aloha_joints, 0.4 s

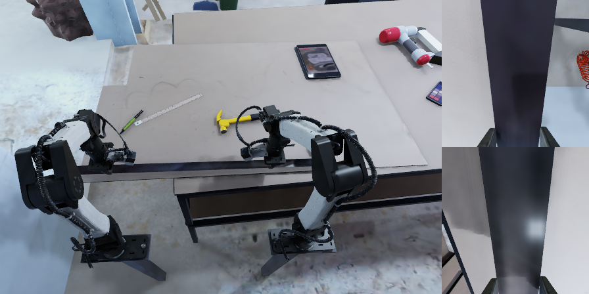R joints 15 96 60 -54 1 -75, 273 -229 54, 1 -1 -100, 100 0 1, 34. L joints 12 95 60 -55 0 101, 271 357 57, 0 0 -100, -100 -1 0, 36. Camera -190 -22 888, 54 -3 -84, -4 -100 1
[0.209, 1.650, 1.042, -0.959, -0.002, 1.771, 0.38, 0.262, 1.675, 1.053, -0.949, 0.013, -1.312, 0.36]

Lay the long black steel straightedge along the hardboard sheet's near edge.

[0.228, 1.693, 0.972, -0.865, -0.003, 1.791, 0.31, 0.270, 1.732, 1.009, -0.854, 0.001, -1.310, 0.30]
